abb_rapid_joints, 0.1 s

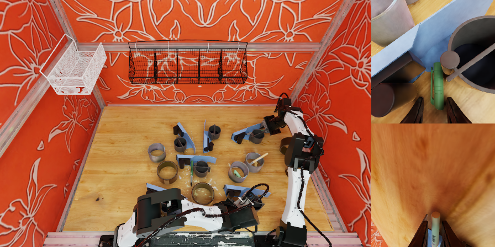R joints -12 146 130 -57 -19 63, 556 -362 18, 32 27 -91, -88 -26 -39, 19. L joints -83 118 70 -11 -30 -26, 142 -146 17, 55 -38 -74, -69 -70 -16, 31. Camera -126 68 894, 64 0 -77, 0 -100 0
T_ROB_R: MoveAbsJ [-11.9,146.3,129.7,-57.2,-19.0,62.7], vmax, fine, tool0;
T_ROB_R: g_MoveTo 19.1;
T_ROB_L: MoveAbsJ [-83.4,117.9,69.9,-11.5,-29.9,-26.1], vmax, fine, tool0;
T_ROB_L: g_MoveTo 30.5;

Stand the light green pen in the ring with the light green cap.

T_ROB_R: MoveAbsJ [-11.8,146.3,129.7,-57.2,-18.9,62.7], vmax, fine, tool0;
T_ROB_R: g_MoveTo 0.0;
T_ROB_L: MoveAbsJ [-82.7,119.2,70.7,-9.2,-29.2,-25.5], vmax, fine, tool0;
T_ROB_L: g_MoveTo 30.8;
